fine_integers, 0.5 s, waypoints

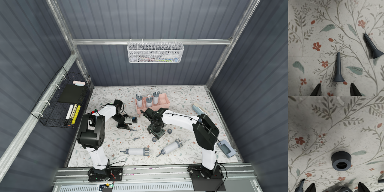R 218 -3 57, -12 13 -98, -72 -69 0, 58. L 296 172 51, -8 -51 -86, -98 17 -1, 38. Camera -127 74 900, 64 -1 -77, -2 -100 0
21763,-295,5748,-28156,12034,2502,5764,29550,17217,5138,17285,-20633,4869,3777

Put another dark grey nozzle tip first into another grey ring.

21446,-956,1665,-28267,12145,2608,5784,29097,17330,1844,17272,-20530,4726,3756
